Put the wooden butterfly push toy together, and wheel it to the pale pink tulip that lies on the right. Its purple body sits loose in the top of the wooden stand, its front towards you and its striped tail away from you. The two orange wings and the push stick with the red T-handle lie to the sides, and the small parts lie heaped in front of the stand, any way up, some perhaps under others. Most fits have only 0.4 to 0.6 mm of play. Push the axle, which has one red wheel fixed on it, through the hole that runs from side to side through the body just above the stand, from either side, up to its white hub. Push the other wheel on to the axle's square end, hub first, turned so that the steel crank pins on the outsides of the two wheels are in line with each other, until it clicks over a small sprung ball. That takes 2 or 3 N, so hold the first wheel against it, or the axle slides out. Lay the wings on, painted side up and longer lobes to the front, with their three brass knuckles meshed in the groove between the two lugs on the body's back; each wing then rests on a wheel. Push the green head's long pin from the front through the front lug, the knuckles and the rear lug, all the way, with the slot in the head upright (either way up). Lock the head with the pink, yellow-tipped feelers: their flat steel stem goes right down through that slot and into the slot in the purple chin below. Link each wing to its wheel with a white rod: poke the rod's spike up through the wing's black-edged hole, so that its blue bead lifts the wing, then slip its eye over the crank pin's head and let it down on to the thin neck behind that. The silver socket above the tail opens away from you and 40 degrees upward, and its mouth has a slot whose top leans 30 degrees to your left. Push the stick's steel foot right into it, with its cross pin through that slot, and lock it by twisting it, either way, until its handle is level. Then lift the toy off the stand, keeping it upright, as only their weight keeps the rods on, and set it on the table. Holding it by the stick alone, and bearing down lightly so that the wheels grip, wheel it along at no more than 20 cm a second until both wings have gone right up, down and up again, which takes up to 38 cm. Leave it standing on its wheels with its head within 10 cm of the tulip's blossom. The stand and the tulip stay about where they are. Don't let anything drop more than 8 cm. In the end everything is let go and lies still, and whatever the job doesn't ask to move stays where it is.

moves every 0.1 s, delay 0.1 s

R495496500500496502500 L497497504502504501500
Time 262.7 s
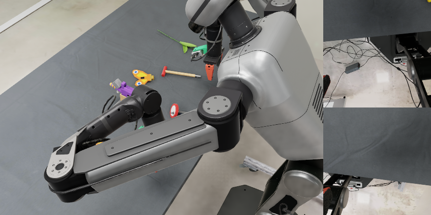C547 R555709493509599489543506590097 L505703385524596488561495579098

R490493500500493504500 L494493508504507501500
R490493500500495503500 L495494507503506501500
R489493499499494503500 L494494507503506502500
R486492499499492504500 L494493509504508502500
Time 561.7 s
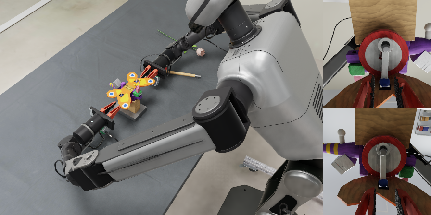C547 R481715490445500417583509445018 L458717456558499581419492558018

L497499496
L496499496
L497499497
L497499497
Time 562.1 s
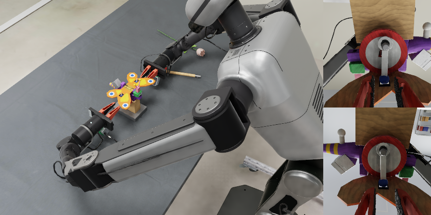C547 R481715490445500417583509445018 L457717455558499582419492558018

L497499497
L496499497
L496499497
L496499497
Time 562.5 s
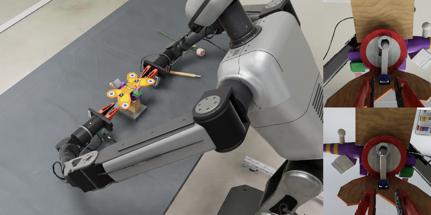C547 R481715490445500417583509445018 L456717454558499581419492558018

L497499497
L496499497
L496499497
L497499498
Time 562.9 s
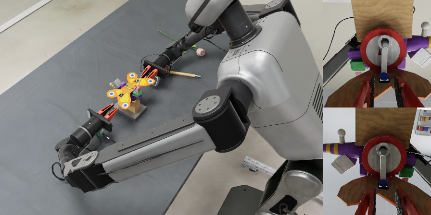C547 R481715490445500417583509445018 L456717454558499581419492558018

L498499498
L498499499
L498499499
L498499499
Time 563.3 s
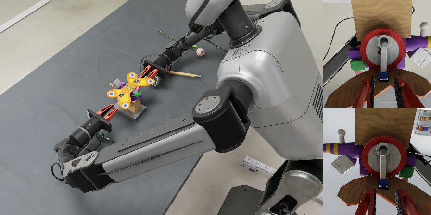C547 R481715490445500417583509445018 L455716453558499582419491558018

hold
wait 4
R504496503501498501500
R508493506502497502500
R510491509503497502500
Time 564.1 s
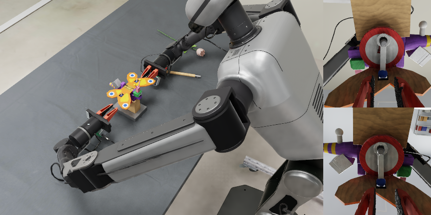C547 R483715491446501416584510447018 L455716453558499582419491558018

R509489511503497503500
R507489508502497503500
R507490507503497503511
R508490507503496503511
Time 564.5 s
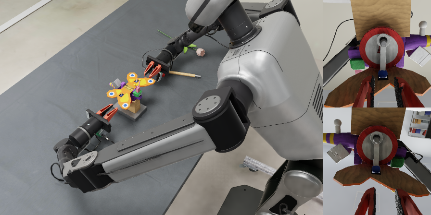C547 R486712494450502414586514450023 L455716453558499582419491558018

R509488509503496503506
R508489509503497502500
R505493506
R502496502
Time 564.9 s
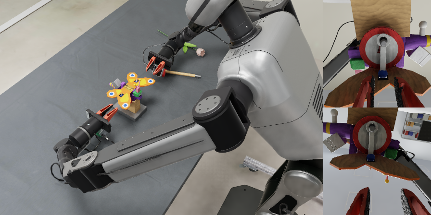C547 R489709496453504412587518454029 L455716453558499582419491558018

R500497500
R500498499
R500498499
R500498499
R500498499
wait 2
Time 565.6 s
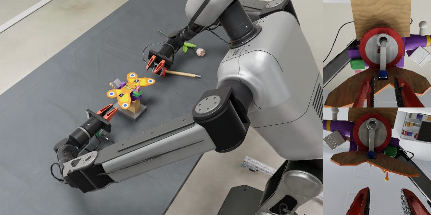C547 R489709496453504412587518455029 L455716453558499582419491558018

R502500499500499501500
R505500496502497502500
R509501493504494503500
R514500489506491505500
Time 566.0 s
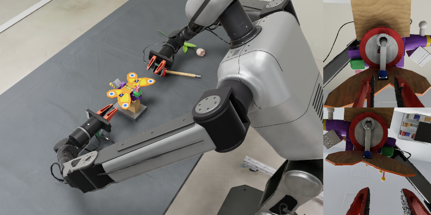C547 R491709495457505410589521459029 L455716453558499582419491558018

R518501487508488506500
R523502486510485508500
R526504487513484509500
R529507489514482510500
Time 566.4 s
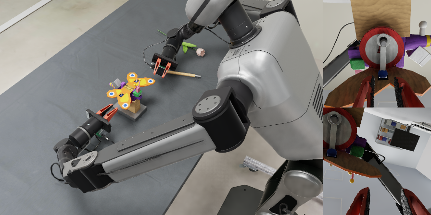C547 R501711489475515404592534481029 L455716453558499582419491558018

R532509493515480510500
R533512496517479510500
R533514500518478511500
R532516507519478511500
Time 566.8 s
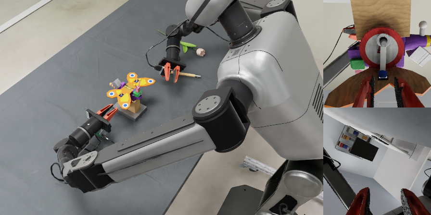C547 R515716487501536407587547518029 L455716453558499582419491558018

R529518513520478511500
R526519519521478511500
R522518524522479511500
R518517529522480510500
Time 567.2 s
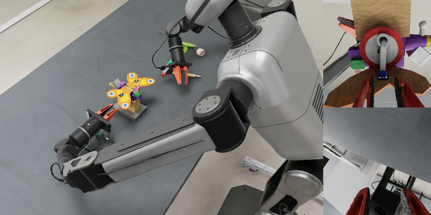C547 R525724492518560422570547553029 L455716453558499582419491558018

R513515533522481510500
R507512536522482510500
R503508537522483509500
R499505537521485509500
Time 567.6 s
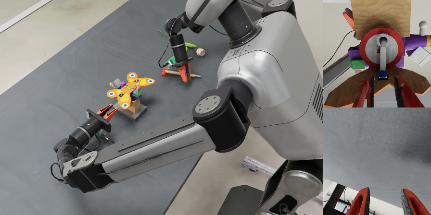C547 R530730506526583451547533582029 L455716453558499582419491558018

R496502535519487509500
R495500533518489508500
R494498531516491507500
R493496526513492505500
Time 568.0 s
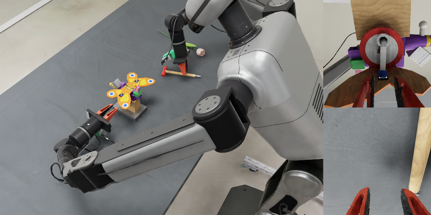C547 R528732520522596480528513595029 L455716453558499582419491558018

R494495521511494504500
R495496514508496504500
R497497508504497503500
R499499504
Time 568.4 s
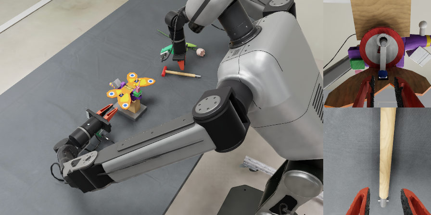C547 R526730527517598495520501598029 L455716453558499582419491558018

hold
hold
hold
hold
R500505499501500500500
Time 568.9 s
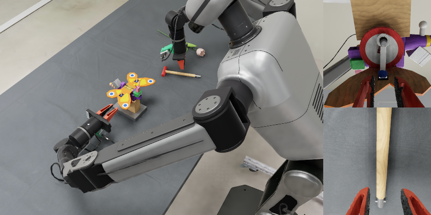C547 R526730528517599496520501598029 L455716453558499582419491558018

R501509498
R501512496500501499500
R502513495
R502513495
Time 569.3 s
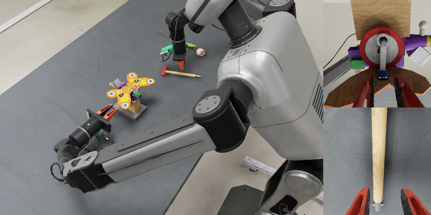C547 R526733529516599498520499598029 L455716453558499582419491558018

R501510495
R501509496
R501509497
R501510497500501499500
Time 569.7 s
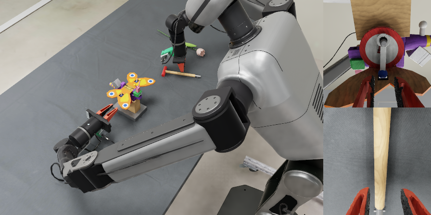C547 R526735528516599498521499598029 L455716453558499582419491558018

R501510496
R501509495
R502508496
R501507497
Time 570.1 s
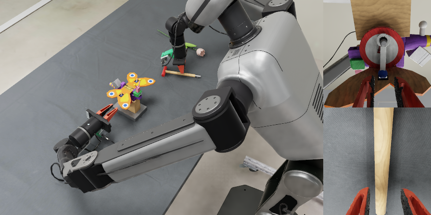C547 R526737528517599498521498598029 L455716453558499582419491558018

R501507497
R501507497
R501507497
R501506497
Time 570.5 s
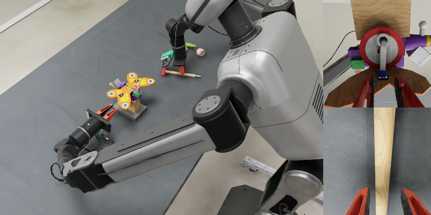C547 R527739528517599498521498598029 L455716453558499582419491558018

R501505497
R501505497
R501506497
R501506497
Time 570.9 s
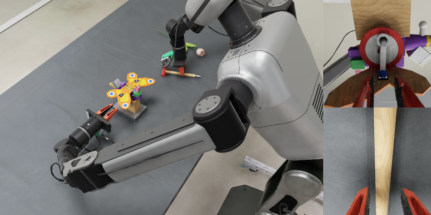C547 R527739528517599498521498598029 L455716453558499582419491558018

R501506497
R501506497
R501506497
R501506497
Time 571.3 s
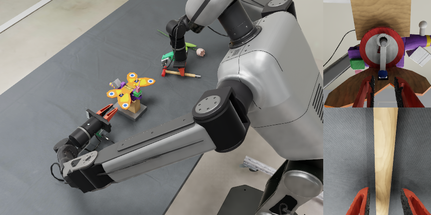C547 R527741528517599498521498598029 L455716453558499582419491558018

R501506497
R500505497500501500471
R500504497500501500471
R500503497499500500484
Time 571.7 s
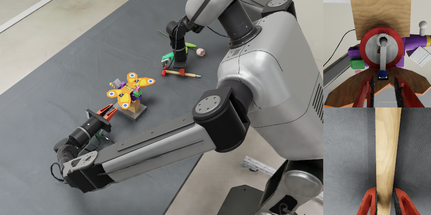C547 R527741528517599498522498598012 L455716453558499582419491558018

R501503497499500500488
R501503497499500500488
R501503497499500500488
R501502498
R501502498
R501502498
R500502498
R500502498
R500502498
R500502498
R500502498
R500502498
R500502498
R500502498
R500502498
R500502498
R501496498 L498498499
R500490498 L495495499
R500485499 L493494498
R500481503 L492494498
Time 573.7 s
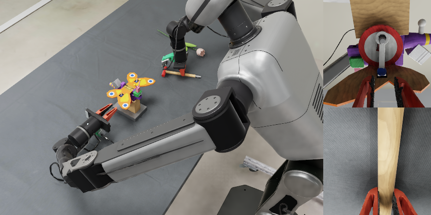C547 R528741525517598496522501598012 L454715453558499581419491558018

R495479504501500501490 L494495498
R491478505500500502490 L495496499
R489479504500500503490 L496496499
R488479504500500504490 L496496499
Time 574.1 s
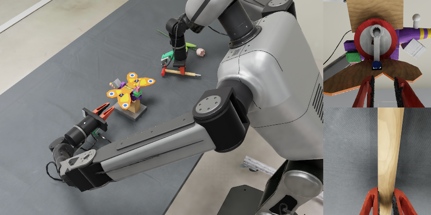C547 R526737524516599494522502598012 L452714452558500581419491558018

R488479504499499504490 L497496499
R489479504499499503490 L496496499
R491481504 L497497499
R489483503500500503490 L498498500504500505500
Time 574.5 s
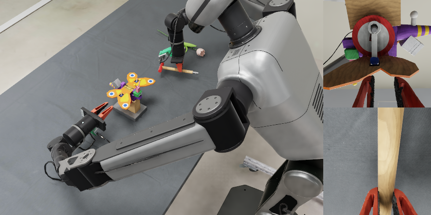C547 R523732523513599491521506598012 L451713452558500581419491558018

R486483502499499505490 L499499500508500510500
R485483501498499505490 L499499500509499511500
R485483501498499505490 L500499501509500511500
R485483502498499504490 L501499501508500511500
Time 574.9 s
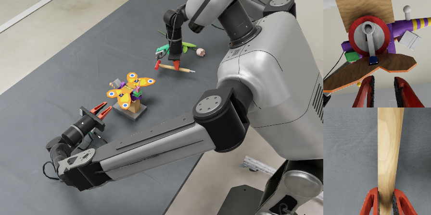C547 R519728522508599487520511597012 L450712451558499582421474556018

R485484502499499504490 L501500501508500512500
R484484502499500505490 L500499500509500512500
R488486502499500504490 L500499501506500508500
R488486503499499503490 L501500501506500508500
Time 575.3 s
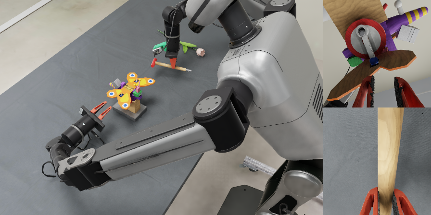C547 R515725520503598483520516597012 L450712451558499582427456551018

R487485502499499504490 L501500501508500511500
R484484501498499505490 L501500501508500512500
R485483500498499504490 L501499501508500512500
R485483501498500504490 L500499501509500512500
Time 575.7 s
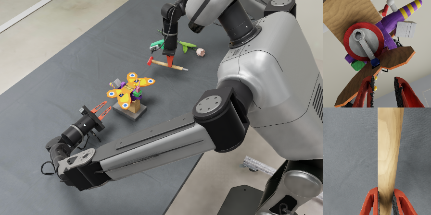C547 R511722519499598478518521596012 L450712451558499582435440546018

R484483500498499505490 L500500500509500512500
R484484501499499505490 L500500500508500511500
R488486502500499503490 L501500500506500507500
R488486501499499503490 L501500501506500508500
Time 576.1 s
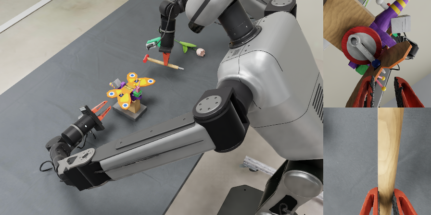C547 R506719518493596474516526595012 L450712452558499582447424537018

R487485500498499504490 L501500501508500511500
R485484500498499505490 L501500500508500512500
R485483500498499505490 L501500500508500511500
R485483500498500504490 L500500500509500512500
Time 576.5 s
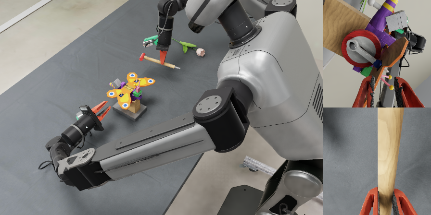C547 R502716516489595470514531594012 L450712451558499582458414529018

R485483500498500504490 L500500500509500512500
R484484500498499505490 L501500501508500511500
R488486501500499504490 L501500501506500508500
R489486500500499503490 L501500501502500503500
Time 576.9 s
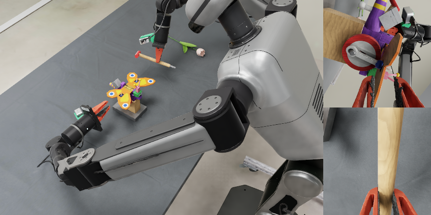C547 R497713515485593466513536592012 L450712451558499582474405518018

R487485499498499504490
R485483499498499504490
R485483500498499504490
R485483499498499505490
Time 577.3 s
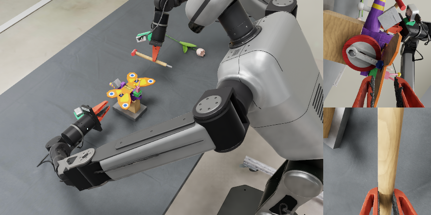C547 R493710513481591462511540591012 L450712451558499582475405517018

R485483499498499505490
R486484499498499504490
R489486500499499503490
R489486500499499504490
